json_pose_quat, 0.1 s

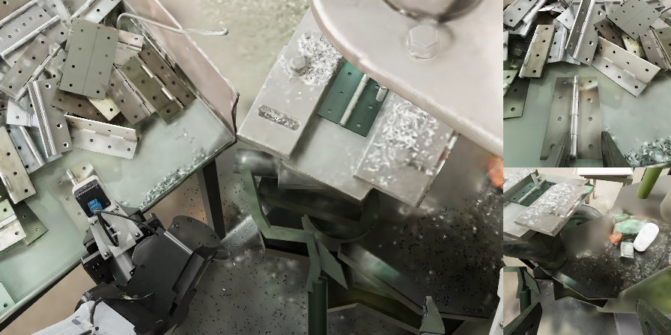R 187 -171 694, 83 3 -56, 4 -100 1, 92. L 274 249 524, 66 60 -46, 68 -73 2, 30. Camera 62 27 1297, 37 6 -93, 16 -99 0
{"right": {"position": [0.187, -0.171, 0.694], "rotation": [0.004, -0.883, -0.022, -0.469], "gripper": 0.092}, "left": {"position": [0.274, 0.249, 0.524], "rotation": [0.180, -0.793, -0.318, -0.486], "gripper": 0.030}}

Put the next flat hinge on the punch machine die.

{"left": {"position": [0.265, 0.255, 0.513], "rotation": [0.194, -0.803, -0.310, -0.471]}}
